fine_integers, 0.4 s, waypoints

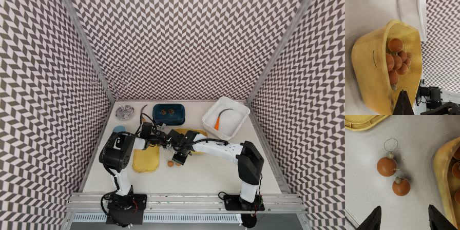R 210 32 92, 7 15 -99, 92 -40 0, 58. L 336 74 76, 16 -94 -31, -17 -34 92, 0. Camera -111 64 882, 63 1 -78, 1 -100 0
21039,3179,9153,-25435,-16673,-2145,5768,33588,7392,7647,18988,-528,2738,0

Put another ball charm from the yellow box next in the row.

28301,-1766,12867,-28753,-9013,-3025,5846,33292,7601,6684,19314,-239,2454,0
